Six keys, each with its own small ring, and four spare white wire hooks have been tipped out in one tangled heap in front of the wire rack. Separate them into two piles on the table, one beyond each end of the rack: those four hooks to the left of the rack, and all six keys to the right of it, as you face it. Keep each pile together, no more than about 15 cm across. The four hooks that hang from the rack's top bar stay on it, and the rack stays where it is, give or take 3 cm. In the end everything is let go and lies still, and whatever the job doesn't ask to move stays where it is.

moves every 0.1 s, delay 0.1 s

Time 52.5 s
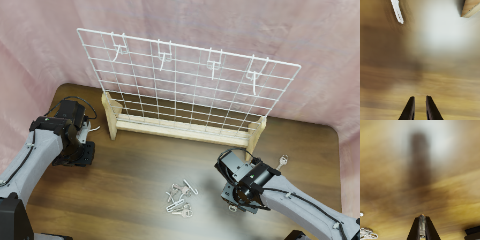C566 R553727282501600498587499451009 L434722304501600498600499500019

R571507528498497500500 L553502475500476499500
R568506530499496500500 L556502479499475499500
R563507536499492500500 L559501486499474499500
R559505547500490501500 L560501491499473500500
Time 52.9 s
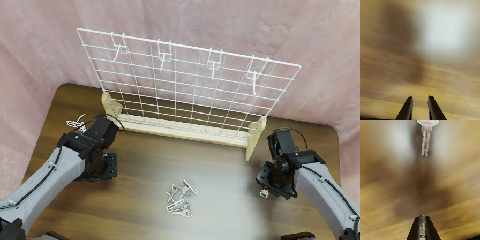C566 R578728291501600495582496443009 L452721295502600500599498514022

R552503559502489501500 L562501498499473500500
R546503565504489501500 L564502501498473500500
R532506561504490500500 L563503500497473500500
R523509554503492500500 L562503499497474501500
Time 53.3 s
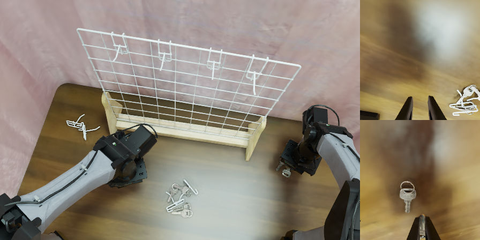C566 R596729312501600496586497448009 L476720294504600502594496535022

R511514535502495501500 L561504497497475501500
R505519520501497501500 L560505495496475502500
R501516507 L553506493495477504500
R500512505 L547507493494478505500
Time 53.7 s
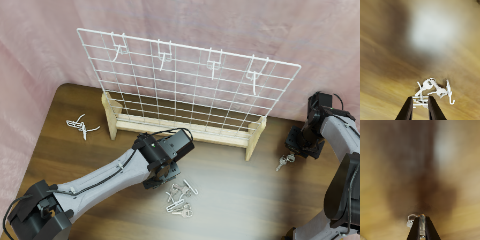C566 R598731318501600496587497451009 L496719294507600504586492550022

R500509505501499501514 L535509492494481505500
R500509504501499501511 L527510492494484506500
R500505503501499501507 L516511491494487506500
R499499503 L511512492494490506500
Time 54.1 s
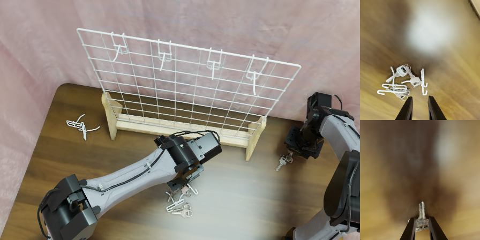C566 R598732319501600497588498452020 L509718294507600505578491562022

R499489501 L503513492494493507500
R499481501 L499513493495496507500
R498482501 L497513493495497506500
R498485498 L496513493495498506500
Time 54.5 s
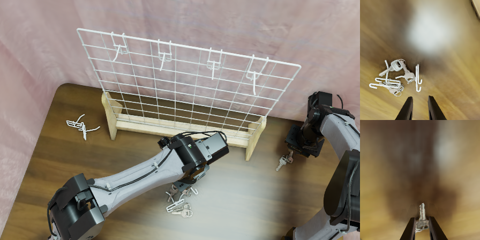C566 R598730321501600498588498452020 L510717293506600504575492565022

R497490495 L497513494495499506500
R497490496 L497513494495499506500
R498490497 L497512494496499505500
R498490498 L498507495497500503500
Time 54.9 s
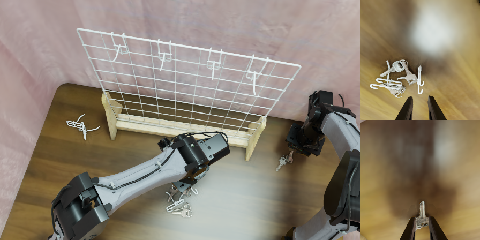C566 R598730320501600496588497452020 L510720292502600502575497566022

R498491499 L499502497
R498493500
R499497500
hold
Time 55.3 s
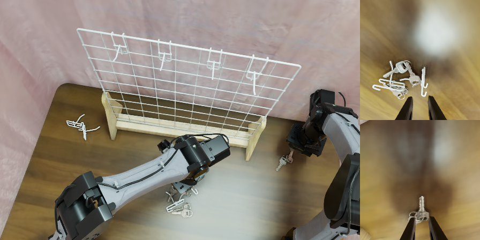C566 R598728319501600497588498452020 L509721292501600501575499566022

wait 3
L500512503
L500524505501501500500
L500531505
L500535504
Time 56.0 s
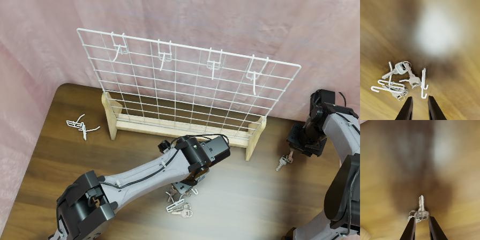C566 R598728319501600497588498452020 L509725291499600500575501566022

L502527505
L504520506502502497500
L504512506502502497495
L503509504502502497495
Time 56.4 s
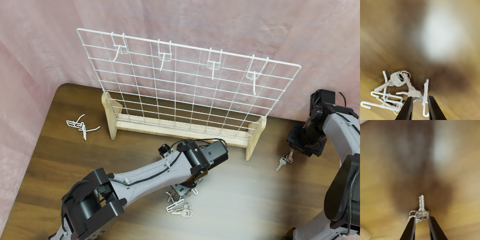C566 R598728319501600497588498452020 L509730291499600500575501566021

L501508503501502498494
L500507503501501499494
L500506503501501499494
L500506503501501499495
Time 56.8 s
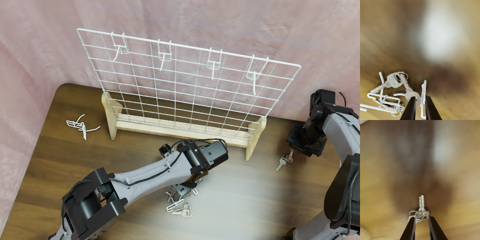C566 R598728319501600497588498452020 L509731292500600500575500566012

L499506502501501499495
L499504502501501499495
L500501503501501499495
L501499503
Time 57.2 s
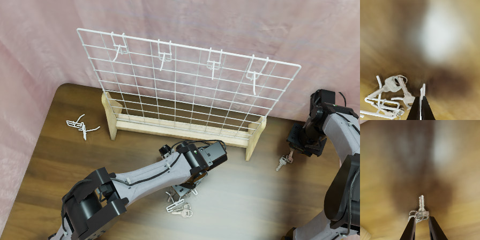C566 R598728319501600497588498452020 L509733292500600500576500565002

L501499502
L501499502
L506497506
L511496510
L518494516
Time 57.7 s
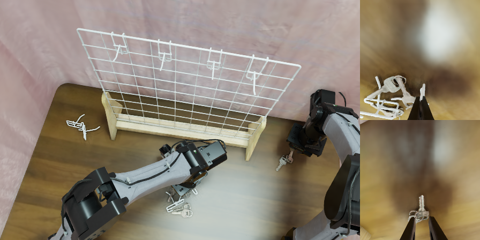C566 R598728319501600497588498452020 L511732293502600500576498565002

L520492517
L511493510
L503487503498500504500
L498480499497500505500
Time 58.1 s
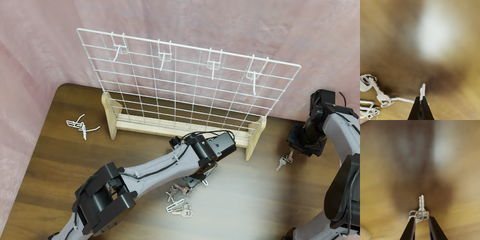C566 R598728319501600497588498452020 L518731299505600503576494565002

L497473499497500505500
L494470497497500504500
L490479494497500505500
L488489492497500506500
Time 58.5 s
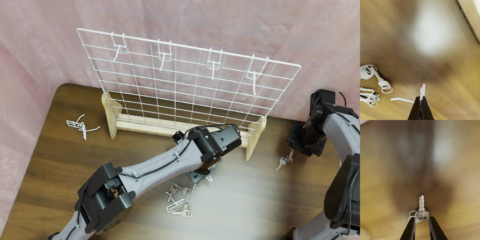C566 R598728319501600497588498452020 L520724300505600503576494565002

L490493493497500505500
L493493495498500504500
L495493496499500503500
L496493496
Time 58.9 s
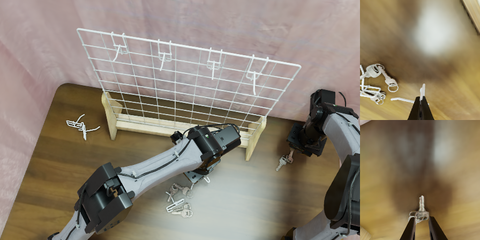C566 R598728319501600497588498452020 L518723299503600501576497565002

L496495496
L496497497
L498498498
hold
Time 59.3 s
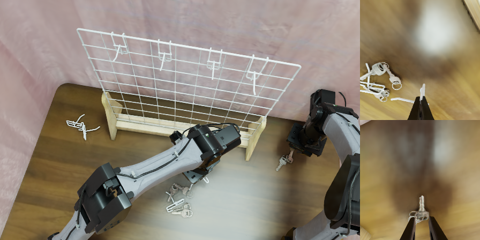C566 R598728319501600497588498452020 L517722298501600500576499565002

hold
hold
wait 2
R495500491 L484500502500497500500
R490500482 L468500503500495500500
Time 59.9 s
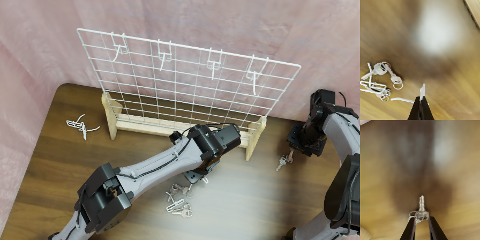C566 R598728319501600497588498452020 L517722298500600500576500565002

R483499468 L446498503501491499500
R479495460 L436489509503488496500
R474492457 L433483513506487493500
R472493456503502499500 L435485514507488492500
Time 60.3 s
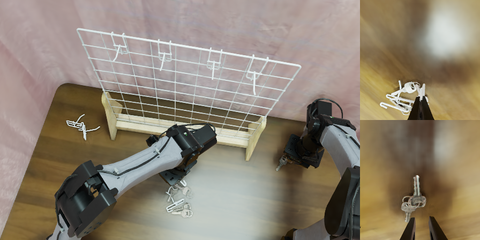C566 R593728307501600496588497453020 L494723297495600495567507574002

R469495455502502499507 L434491511506489493500
R468497455501503500507 L433494511506489495500
R466497458500495500507 L432495510505490495500
R465498459499487500500 L431495510506490496500
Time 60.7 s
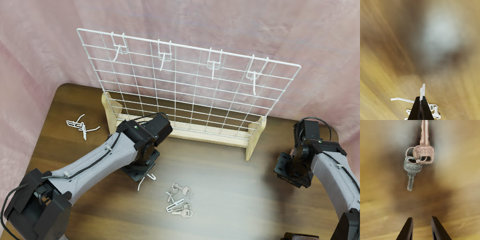C566 R583727294501600500590499456028 L470722300498600496554505584002

R462498462498479500505 L430496510506491496500
R461499463497476499500 L429497510505492497500
R459499468496475499505 L430497518505493497500
R459499471496475499500 L432498524505493498500
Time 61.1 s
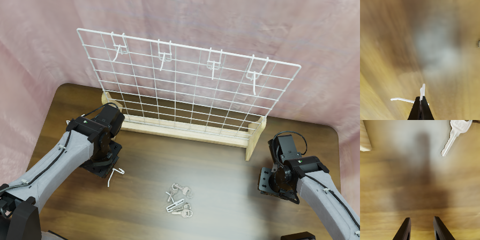C566 R568726286501600502599499484034 L445720303500600497539503592002

R459499478496475498500 L440499537505494499500
R459498483497475498500 L448498550505494499500
R457497492497475498500 L463499568505494499500
R455495500499475499500 L474500573503494500500
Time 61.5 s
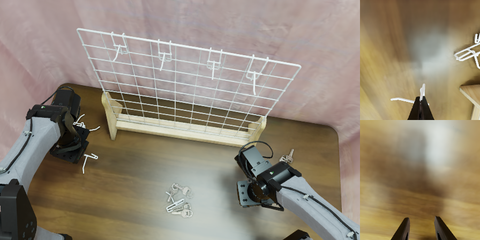C566 R554726281502600499599498516035 L427720317501600500527500596002

R454494506500475499500 L488501572502493500500
R453495508500473500500 L496501567500491500500
R452495511501471500500 L499512548499491500500
R452496512501470501500 L499522531497491500500
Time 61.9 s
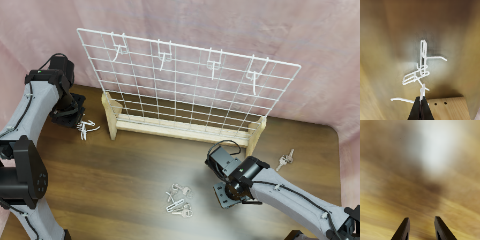C566 R539725283503600498591498542035 L425721344501600505521495598002

R452496512501469501500 L500526509496493500500
R452496511501468501500 L500524502497495500500
R455496510500469500500 L499514500499497500500
R459497507500470499500 L499510501
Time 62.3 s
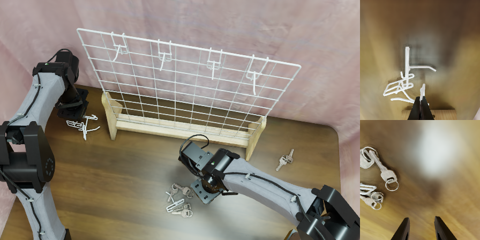C566 R523724288501600501574498567035 L425726345501600500517500599002

R468498504499474498500 L499510501501498500516
R476499500499477497500 L499511501501498500516
R485499498498483496500 L499506501501498500511
R490499497498486496500 L500500502
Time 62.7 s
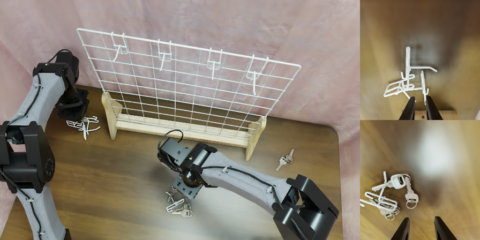C566 R512724291500600502557498582035 L425727345501600500517500599016

R497500495498491496500 L500492503
R501500494498494496500 L499484503
R503501493498496496500 L499485502
R503501493498497497500 L500490500
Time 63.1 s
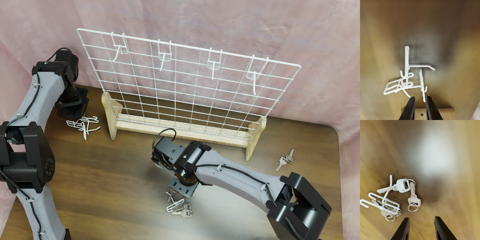C566 R510724292500600502552498585035 L425724347501600502517498599016

R502500494498498497500 L499496497
R502501494498498497500 L499496498
R501501495499499497500 L499496499
R501500496 L499496500
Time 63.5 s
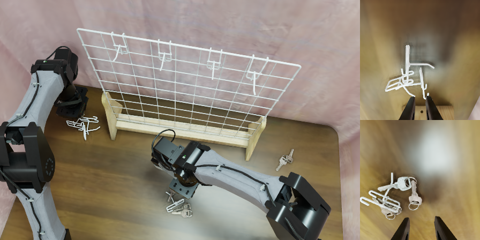C566 R510724291502600501550498586035 L425724346501600500516500599016

R501500498 L499496500
L499496500
L500496500
L500496500
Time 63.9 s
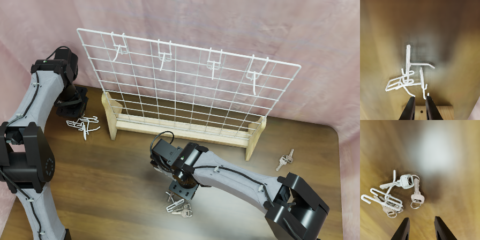C566 R511724290503600500550498587035 L425724346501600500515500599016

L500497500
L499497500
L500497500
L500497500
L500497500
hold
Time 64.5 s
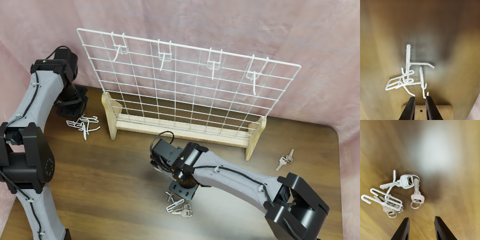C566 R511724290503600500550498586035 L425723346501600501515499599016

hold
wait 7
R498506498500498501500
R496512496500496501500
R496514496500496501500
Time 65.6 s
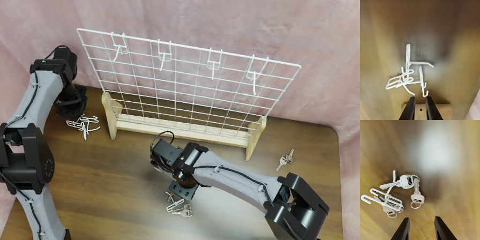C566 R510724290502600501550498586035 L425723346501600501515499599016

R497515496500497500500
R500523497
R500531498
R501531498
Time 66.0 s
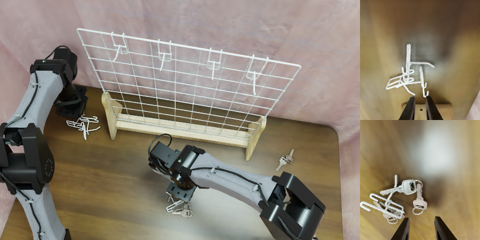C566 R510729289503600500549498587035 L425723346501600501515499599016

R500527499
R498518500501498502500
R498513500501498502500
R499510499
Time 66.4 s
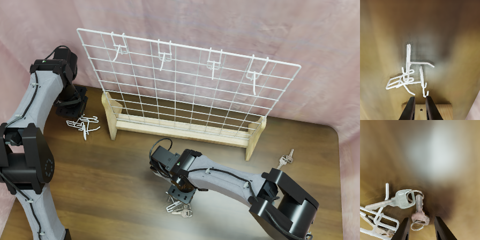C566 R510734289503600500549498587035 L425723346501600501515499599016

R501508499
R502507498500498500495
R502507497500498500495
R502506498500498500494
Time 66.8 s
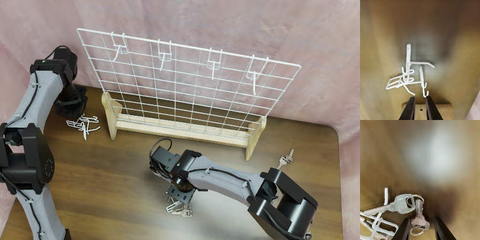C566 R509735289503600501549498587031 L425723346501600501515499599016

R501504498500498500494
R501504498499498500494
R501504497499499500494
R501504496498499500494
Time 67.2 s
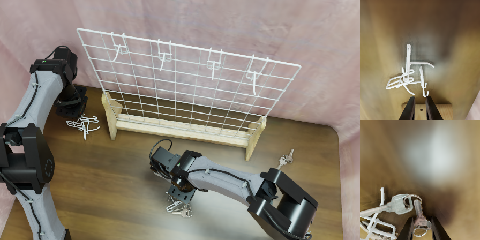C566 R510735290503600502548496588025 L425723346501600501515499599016

R501504496498500500495
R501498496498500500495
R501491496498500500507
R501483496
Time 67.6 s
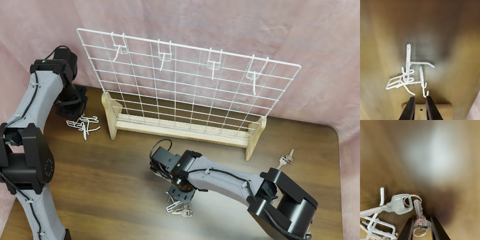C566 R510735290503600502548496588024 L425723346501600501515499599016

R500474496
R500466497
R498458498
R497463499500500503500
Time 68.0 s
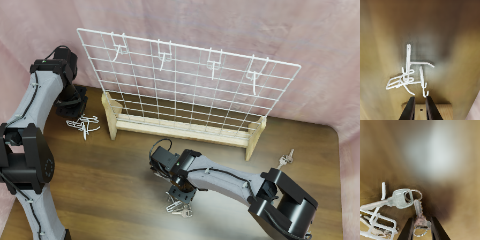C566 R510732290505600501548497588024 L425723346501600501515499599016

R499469498
R500477497
R499480497
R498480498
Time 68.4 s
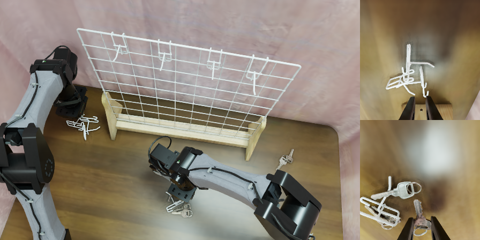C566 R510730289505600501548497588024 L425723346501600501515499599016

R497480499500500503500
R497482499500500503500
R497488500
R500495499
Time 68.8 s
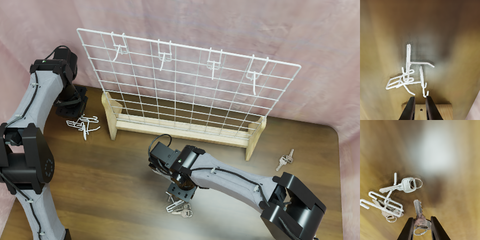C566 R510725289502600501548498588024 L425723346501600501515499599016

hold
hold
hold
hold
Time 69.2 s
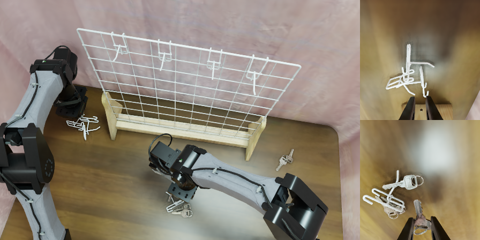C566 R510725289503600501548498588025 L425723346501600501515499599016

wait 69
R515501496500507500500 L499500486500509500500
R530501492500513500500 L498500471500518500500
R553502484500523500500 L498497454501528500500
R567496481501530501500 L498486452505536499500
R571492482503536503500 L503482453508541499500
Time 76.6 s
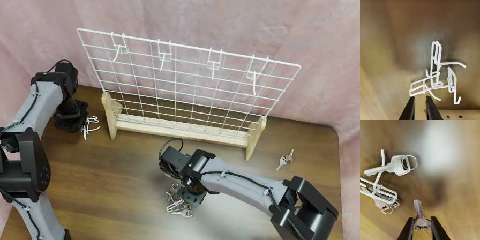C566 R524727284506600498560498580025 L424726329502600493534506594016

R571494482504537503500 L507485454508544499500
R571498481503538502500 L516490454507545499500
R573501480502538501500 L523492455506546499500
R575502483501538501500 L535492460506547499505
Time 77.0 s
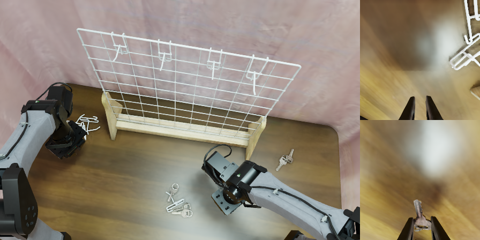C566 R546725279502600500585498552025 L426724310502600495569502573016

R578503485499537500500 L541492463506546499505
R578504496497535499500 L547493469505545499500
R575505504496532499500 L551495472504543499500
R563506522495518499500 L555495478503542499500
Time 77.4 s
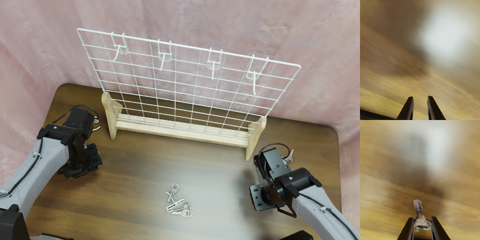C566 R573725282502600502600498507025 L440722298501600496594500533021

R550506536496505499500 L556495480502541499500
R533502556499496500500 L557495483502540499500
R525499570504493500500 L558494485502539498500
R518501564506494500500 L561494487502539498500
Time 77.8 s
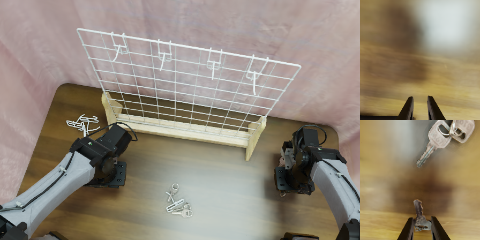C566 R586727295501600494600499499025 L458722290500600496599499489021

R514507552505496500500 L563494489502540498500
R508514528502498500500 L564495488501540498500
R505516513 L564495488501540498500
R503510505 L564495487501540498500
